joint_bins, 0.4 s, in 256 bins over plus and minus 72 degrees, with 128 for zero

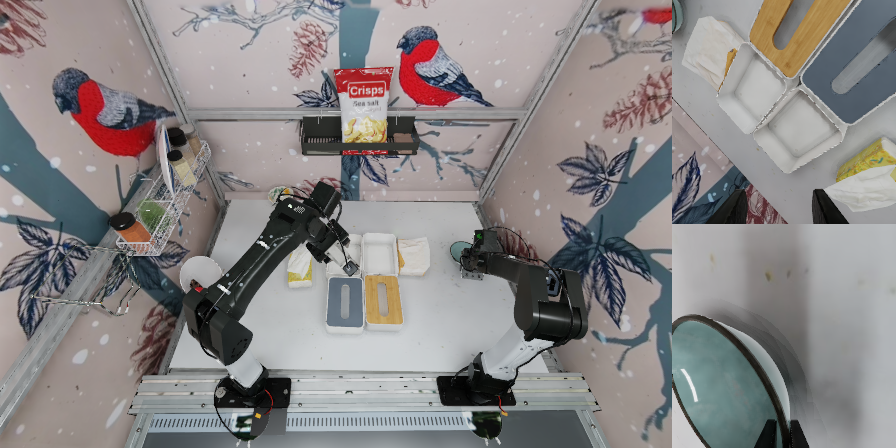R joints -10 98 51 -11 5 89, 389 -393 33, 51 -17 -84, -83 14 -53, 8. L joints -33 93 101 -71 12 109, 295 67 259, 25 -41 -88, -50 72 -48, 39. Camera -142 82 873, 66 -1 -75, -1 -100 0

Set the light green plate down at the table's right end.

128 125 127 127 129 128 112 128 128 128 128 128 128 112
